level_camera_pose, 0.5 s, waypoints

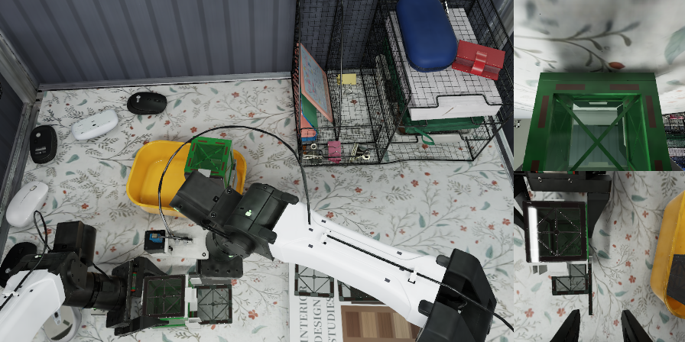R -95 713 233, -38 92 7, -4 -9 99, 36. L -184 802 180, 71 70 4, -5 0 100, 77. Camera 864, -1 87 49, 100 1 0
R476678308462592507496491599036 L454701295571570504495500600077

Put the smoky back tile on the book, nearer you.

R477687307467594499494499600036 L453701295569572503495500600036
